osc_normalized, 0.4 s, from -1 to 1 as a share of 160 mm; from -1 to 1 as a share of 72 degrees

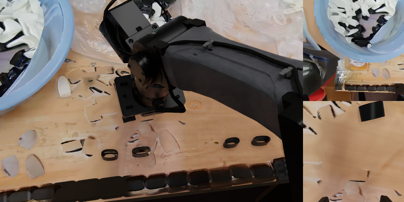R 316 -47 59, 21 4 -98, 15 -99 -1, 55. L 274 282 310, 44 2 -90, 3 -100 -1, 92. Camera 2 3 699, 45 -9 -89, -11 -99 4

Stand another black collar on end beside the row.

[0.147, -0.071, 0.005, 0.068, -0.316, 0.085, -0.21, 0.000, 0.000, 0.000, 0.000, 0.000, 0.000, -1.00]
